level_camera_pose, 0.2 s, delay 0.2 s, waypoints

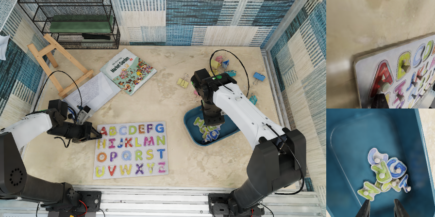R 188 692 250, 24 97 -4, 9 -7 -99, 28. L -281 773 207, 64 77 2, 77 -64 5, 0. Camera 791, -1 92 40, 100 1 0
R547673313524597496509493401028 L430693302564577502577436505000

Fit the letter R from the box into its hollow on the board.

R548674312525597495508493401028 L428696300559581499581441506000
